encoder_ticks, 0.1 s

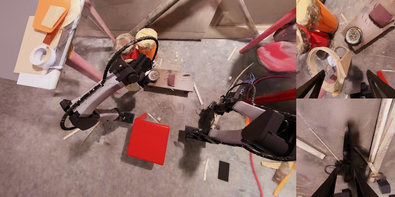R joints -22 101 38 -28 0 1, 214 -399 -47, -1 0 -100, -41 -91 0, 40. L joints -35 85 81 -67 -18 9, 296 167 213, 44 7 -89, -57 -74 -34, 93. Camera 67 19 730, 17 14 -98, 21 -97 -11
1793,3193,2477,1734,2050,2064,40,1649,3018,2974,1290,1839,2150,93

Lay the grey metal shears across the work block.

1789,3241,2478,1794,2039,2054,40,1649,3018,2974,1290,1839,2150,93
